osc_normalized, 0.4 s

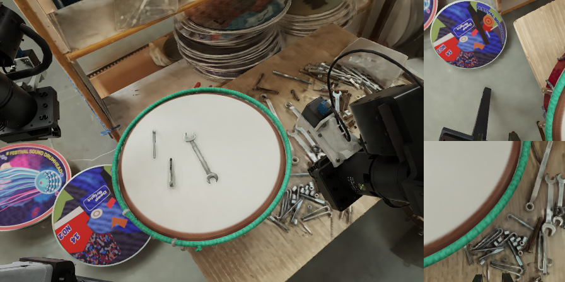R 238 -127 202, 43 39 -81, 68 -73 0, 15. L 234 332 251, 22 9 -97, 33 -94 -1, 20. Camera -8 -26 655, 53 15 -84, 15 -98 -8

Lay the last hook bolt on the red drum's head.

[0.044, -0.312, -0.194, -0.025, 0.017, 0.197, 0.68, 0.000, 0.000, 0.000, 0.000, 0.000, 0.000, 0.56]
